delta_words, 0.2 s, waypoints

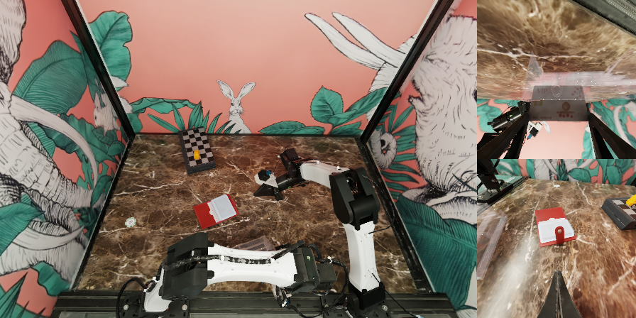R 85 821 498, -85 50 -18, -20 1 98, 0. L 91 749 241, -22 80 56, -94 -2 -35, 84. Camera 878, 1 77 64, 100 -2 0

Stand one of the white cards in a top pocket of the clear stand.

R right 0 tipaway 0 L down 3 near 1 tipaway 2 close 2
